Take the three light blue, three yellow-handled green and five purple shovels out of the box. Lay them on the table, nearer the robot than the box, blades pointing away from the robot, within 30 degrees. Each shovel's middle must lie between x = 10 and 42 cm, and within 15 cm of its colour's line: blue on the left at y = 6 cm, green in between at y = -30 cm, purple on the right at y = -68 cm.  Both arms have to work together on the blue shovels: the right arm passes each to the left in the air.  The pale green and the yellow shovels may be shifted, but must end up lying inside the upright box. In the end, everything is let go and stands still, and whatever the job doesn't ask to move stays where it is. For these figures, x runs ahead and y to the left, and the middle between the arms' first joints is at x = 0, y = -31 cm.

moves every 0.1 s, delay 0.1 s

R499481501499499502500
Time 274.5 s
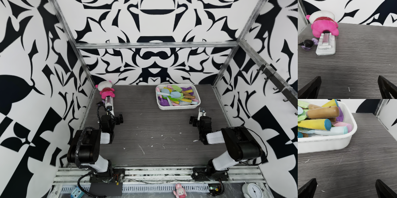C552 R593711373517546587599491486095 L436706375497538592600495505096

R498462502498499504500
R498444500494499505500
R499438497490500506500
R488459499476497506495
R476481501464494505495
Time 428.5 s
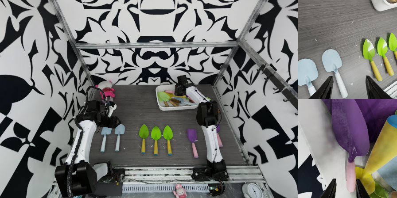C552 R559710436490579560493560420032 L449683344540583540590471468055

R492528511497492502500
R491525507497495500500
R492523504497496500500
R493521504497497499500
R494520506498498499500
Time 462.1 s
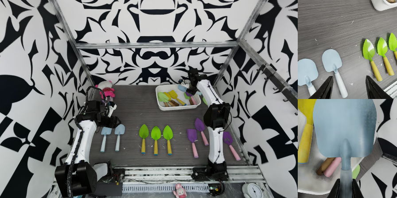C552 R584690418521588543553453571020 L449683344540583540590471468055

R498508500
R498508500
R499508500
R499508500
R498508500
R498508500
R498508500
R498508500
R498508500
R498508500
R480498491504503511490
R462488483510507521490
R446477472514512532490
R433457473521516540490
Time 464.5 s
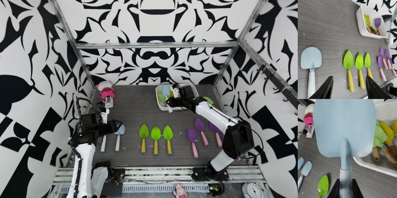C552 R529678380444566550583545533020 L455674336550559563578438496055

R424463460474495549490 L519464486496483449500
R423471460470492545490 L520462484495488448500
R423462460468488542490 L520462482491494447500
R423458460467485540490 L521459480489499447500
R428457458466482535490 L526459487487504451500
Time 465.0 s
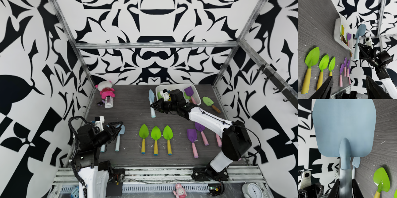C552 R503670366416545530550586512020 L462663329561530573535407509055

R432451459467481532490 L531460494486507454500
R441451463472481526490 L534474511487505467500
R450457466475481521490 L530485527490499479500
R471470480484488514490 L514488527496494489500
R490482493492495508490 L500488522501491494500
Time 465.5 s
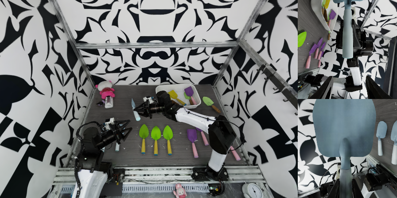C552 R478662351403523498523594477020 L476654325579509561491404527055

R499487499498498506490 L492485512505491496500
R500487501501499505490 L494486506506494497500
R500487501503499505490 L496490504504496498500
R500488501504498505490 L497492504504497499500
R500488501504498505490 L497492503504498499500
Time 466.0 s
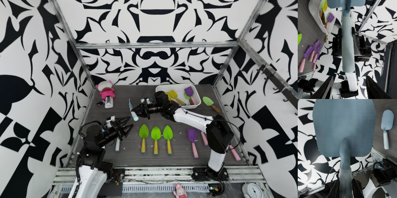C552 R474661349402520492521592467020 L477653330576508565485406529055

R500488501504498505490 L497492503504498499500
R500488501505498505490 L497492503504498499500
R500488501505498505490 L497493503504498499500
R500488501505498505490 L497493503504497499500
R500488501505498505490 L497493503503498499500
R500488501505498505490 L497493503503498499500
R500488501505498505490 L497493503503498499500
R500490501504499504490 L497493503503498499500
R500492501504499503490 L497493503503498499500
R500495501503500502490 L498494502503498499500
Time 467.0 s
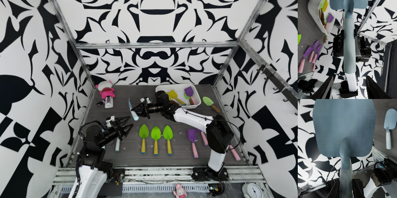C552 R474659349402517491519593469020 L477653330576507565485405529055

R500496501 L498494502503498499500
R500497501 L498494502503498500500
R501498501 L499495502503498500500
R501498501 L499495502503499500500
R501498501 L499495501503499500500
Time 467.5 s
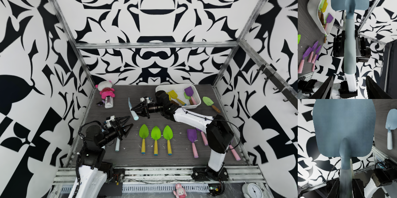C552 R474658349402516491518594470020 L477652330575507565484405528055

L498495501503499500500
L499495501503499500500
L499495501503499500500
L499495501503499500500
L499495501503499500500
L499495501503499500500
L499495501
L499496501
L499497501
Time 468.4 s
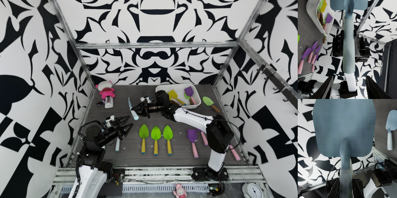C552 R474658349402516492518594470020 L477652330575506566484405527055

L499498500
hold
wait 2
L505503508498496498500
L511507515496493497500
L516508518495494497500
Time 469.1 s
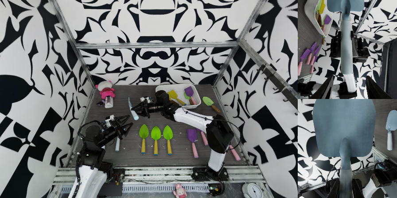C552 R474658349402516492518594471020 L477651331574505567483405525055

L513511521495494498500
L509506521497493498500
L509501519499495498500
L508499512500497498500
L503499508500498498500
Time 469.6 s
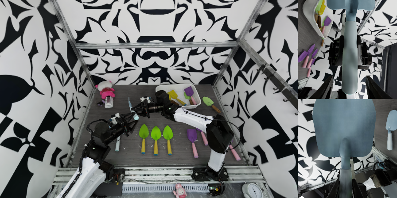C552 R474658349402516492518594471020 L483653337572507569481406528055

L501497503500498498460
L501498501500499498460
L501500500499500499464
L501499500500500499476
L501499500500500499477
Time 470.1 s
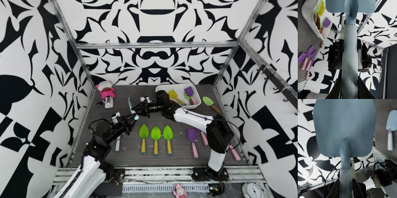C552 R474658349402515492517594471020 L483653338571506571481406528024

L502499500500500499477
L501498498500501499490
L502497497
L502497497
L502498497
L502499498
L502499498
L502499498
L502499498
L502499498
L502499498
L502499498
L502499498
L502499498
L502499498
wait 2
R499501500499500500522
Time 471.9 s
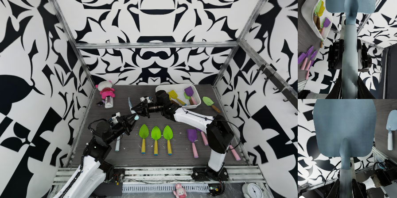C552 R474658349402515491517594471020 L483653338570506571480406527024

R499501500499500500522
R500501500499500500519
hold
L500498500
L500497500
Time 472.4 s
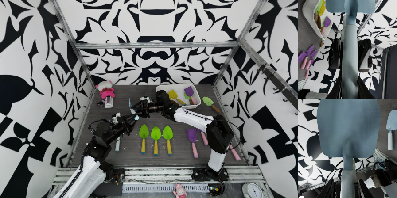C552 R474658349402515491517594471041 L484653338571506570480406529024

R517496498500499500500 L500498500
R535490496500498500500 L500497500
R553493507505505497500 L484492499506495508490
R561498519509512494500 L468487498510489517490
R565512532516519486500 L455498496511486530490
R566526541521523478500 L449511494511484539490
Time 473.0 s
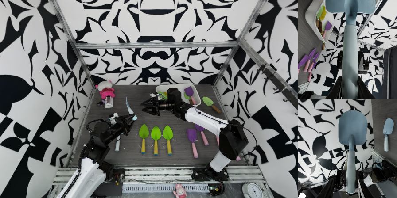C552 R491652353401516501515596478041 L479651337567508574485404524024

R567527549525525470505 L448536493505486549490
R569525552526524465505 L447555492499487554490
R571535553522519458505 L444561490494490558490
R572543555519516453500 L443557486492493559490
R575546551514511449500 L442558485486498558490
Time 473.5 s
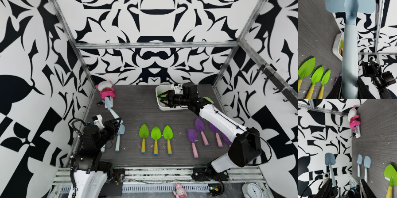C552 R518654372416539539543590501047 L458660334539533586534408519024

R576550548509507446500 L440562485480501557490
R578550545504502444505 L438563483474506554490
R581546541501498443505 L438561480470511552490
R579543536496493444505 L436557477467517547490
R577542532491490445500 L437553476466523542490
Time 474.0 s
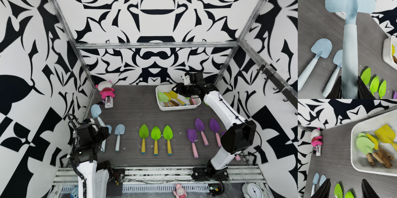C552 R546661394454569557586549510052 L433682330503570572579454541024

R568541524487489451500 L433550479465530536490
R560540516484488457500 L431548483465535530490
R536536501485490471500 L437546485469538521490
R515529492487493484500 L443544487473539515490
R504525487489496492500 L464545487482532509490
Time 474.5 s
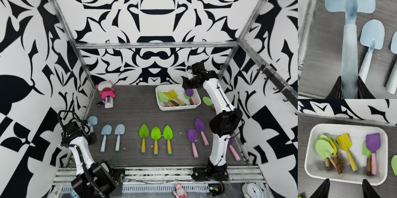C552 R566666407485584553598505519054 L409702323492593536596497529024

R501519492491498496500 L482545488488525505490
R501517495493499497500 L495542490494516502490
R500516496494500498500 L502543490495509500490
R500517497494500498500 L502533492497504499490
R500517497494501498500 L502525493497502499490
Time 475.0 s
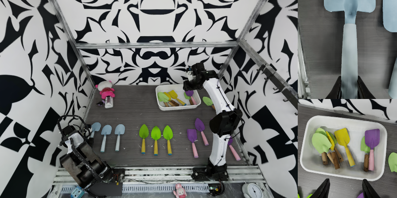C552 R567668405488587548597501522054 L400719321493597525600507500024

R500517497494501498500 L505520489495501498518
R500517497494501498500 L508517486494500496518
R500517497494501498500 L510515484493500496516
R500517497494501498500 L510513485494500495500
R500517498494501499500 L511513485494500495500
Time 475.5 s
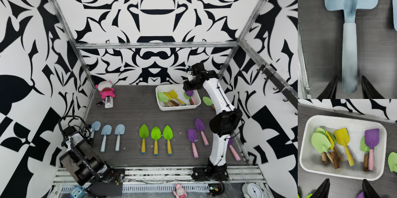C552 R568668405489587548598501522054 L398721322490596526599510499041

R499515499495500499500 L511512486495500495500
R499510499497500500500 L509491486496500496500
R499503499 L508469487498500498500
L507450485498497498500
L508442483497495497500
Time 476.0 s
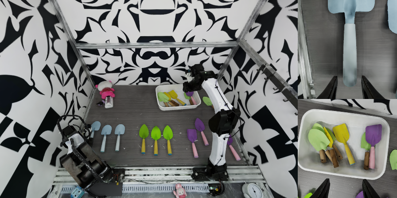C552 R568672404490589544598500522054 L397715322488595528599513499041

L515450487493496491509
L521459493488498487509
L521469501488500487515
L519476506489501488510
L517492498491500489505
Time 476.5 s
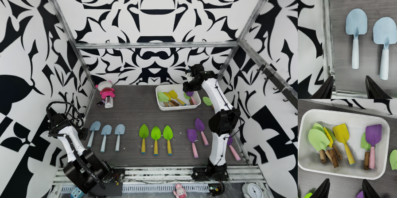C552 R568672404490589544598500522054 L396692326486594530599515500055

L516503492493499490500
L515510487494498491500
L513510489495499492500
L512510490495499493500
L512509490495499493500
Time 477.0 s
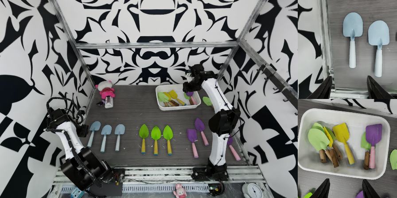C552 R568672404490589544598500522054 L398688328490596528599511498059

L511509490495499493500
L511509491495499493500
L511509491495499493500
L511509491496499493500
L511509491496499493500
L510509491496499493500
L510509491496499494500
L511509491496499494500
L511509492496500494500
L510509491496499494500
L510509491495499494500
R513514506499502494494 L510509491496499494500
R526527511499503489494 L510509491496499494500
R537541516499504483486 L510509491495500494500
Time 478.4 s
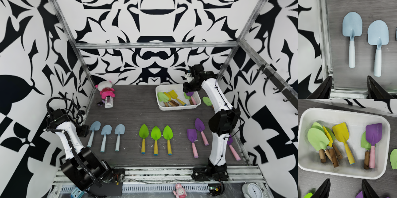C552 R568673404491590543598499521050 L398688328490596528599510499059

R544548520499505480489 L510509491496499494500
R553552526499506477481 L510509491495499494500
R557555529500506475486 L510509491495499494500
R554555529500504477486 L510509491496500494500
R548553527500503479493 L510509491496500494500
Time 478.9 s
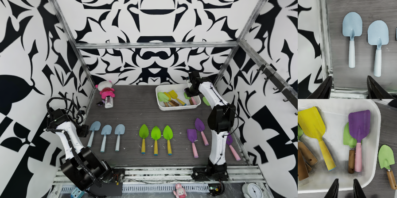C552 R582693409514591538596479517024 L398688328490596528599510499059

R536544526501502486500 L510509491496500494500
R527538523502501491500 L510509491496500494500
R514520517503500496500 L510509491495500494500
R505505512503499499500 L510509492496500494500
R503497508503499499500 L508507494496500495500
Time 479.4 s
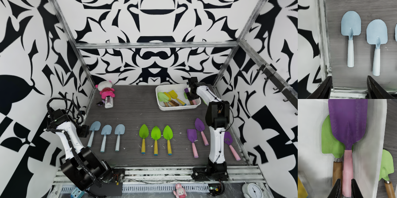C552 R591709415525590537593468516019 L399688328492596527600509498059

R503497506 L506507495497500496500
R504498505 L505506495497500496500
R504498505 L505506496497499497500
R504498504 L505506496497500497500
R504498504 L505506496498500497500
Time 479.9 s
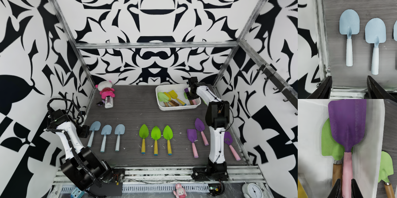C552 R591709416525589538593468515019 L400689327493596526600508498059

R504498504 L504506496498499497500
R504498504 L504506496498499497500
R504498504 L504505496498500497500
R504498504 L504505496498500497500
R504498504 L504505496498500497500
R503498504 L504505497498500497500
R503498503 L504505497498500497500
R503499503 L504505497498500497500
R503499503 L504505497498500498500
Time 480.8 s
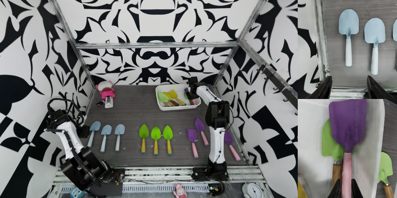C552 R591709417525589539593467516019 L400689327494596526600507498059

R503499503 L503505497498500498500
R503499502 L503505497498500498500
R503499502 L502504497498500498500
R503499502 L503504497498500498500
R503499502 L503504497
R503499502 L503504497498500498500
R503499502 L502504497
R503499502 L502504497498500498500
R503499502 L502504498
R503499502 L502504498
R503499502 L502504498
R503500502 L502504498
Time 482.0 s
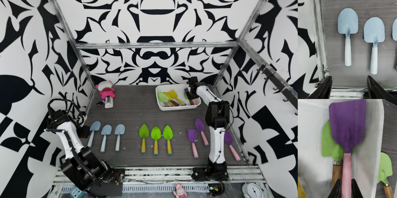C552 R591708417525589539593467516019 L400689327494597525600506498059

R503501501 L502503498
R502502500 L502503498
R502502500 L502503498
R501503500 L501503499
R501502500 L501502499
R501503500 L501502499
R501502500 L501502499
R501503500 L501501499
R501503500 L501501499
R501503500 L501502499
R501503499
R501503499
R501503500
R504509503494502506504
R508515507488504513500
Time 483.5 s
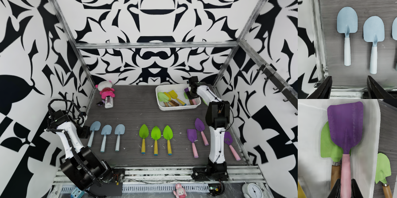C552 R591708418525588540593467516019 L401690326495597525600505498059

R509526507487504514500
R507537498486503512500
R499538491489500508500
R494530498494499505500
R495523501497498503500
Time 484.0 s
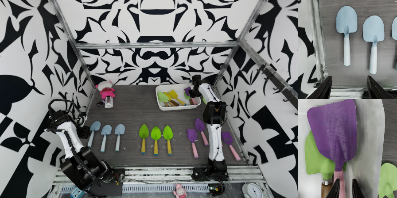C552 R596715424517593533596478514022 L401690326496597524600505498059

R497523502498498502500
R497522500497498502500
R497522496496499502500
R494523492494499502500
R490524490494499502500
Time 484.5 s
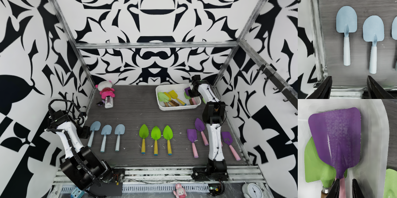C552 R596716427516592535597478514022 L401690326496597524600505498059

R489524489493499502500
R488525488493499502500
R490525487492500502478
R490525487492500502478
R492524486492500501492
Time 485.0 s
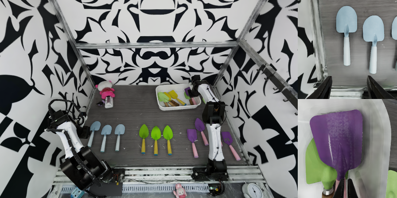C552 R595716427515592536597478514008 L401690326496597524600505498059

R492519487493500502500
R492516488494500502500
R492515489494500502500
R495514487494500501500
R499513486493501499500
R498513486493501499500
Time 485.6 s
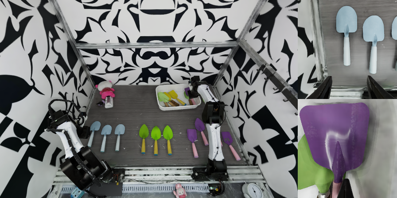C552 R595719426516593534596478515000 L401690326496597524600505498059

R498510488494501500500
R497510490495501500500
R497509491496500500500
R496509491496500500500
R497509491496500501500
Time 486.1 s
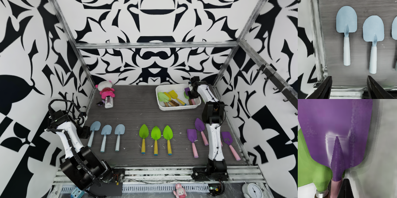C552 R596720425517593532596477515000 L401690326496597524600505498059

R496509492496500501500
R496508492496500501500
R495508492496500501500
R495508492496500501500
R495508492496500501500
R495508492496500501500
R495508492496500501500
R496508493497500501500
R496507494
R496506495
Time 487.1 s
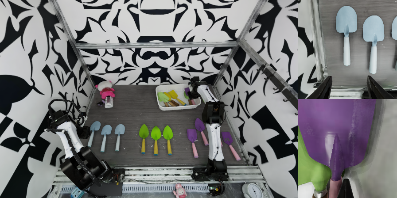C552 R596721424517594530596477515000 L401690326496597524600505498059

R496502498
R496501498
R496501499
R496501499
R496500499
R496500499
R496500499
R496500499
R496500499
R496498501
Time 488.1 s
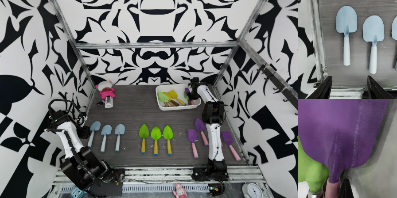C552 R596722423517594528596478515000 L401690326496597524600505498059

R496496502
R496496502
R491496502
R485496501500500500500
R483495501
R482495502501500499500
R488497501
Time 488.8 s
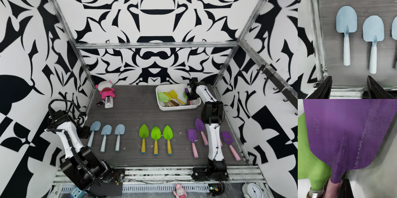C552 R593722423517595528596478515000 L401690326496597524600505498059

R495499500
R503478500502502501514
R508456500505502503506
R504452495506504510518
R498453491507505517512
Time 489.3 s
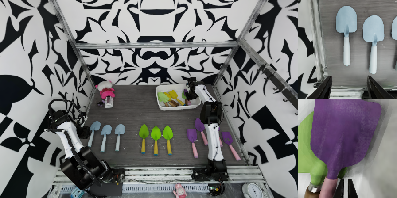C552 R591721422517595527596478515009 L401690326496597524600505498059

R495451487508507522529
R493452488509508524520
R492468495507505517511
R492483501505502509500
R493490505504500504500
